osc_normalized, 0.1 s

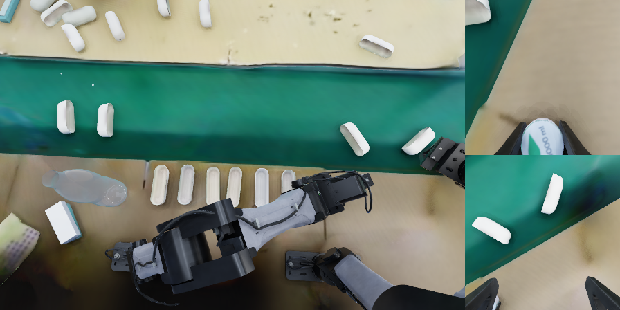R 245 -445 187, 37 -20 -91, -50 -86 -1, 92. L 195 -252 18, 19 -51 -84, -93 -36 1, 35. Camera 103 16 702, 27 1 -96, 5 -100 0

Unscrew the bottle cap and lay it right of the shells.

[0.000, 0.000, 0.000, 0.000, 0.000, 0.000, -1.00, 0.000, 0.000, 0.000, 0.000, 0.000, 0.000, -0.27]
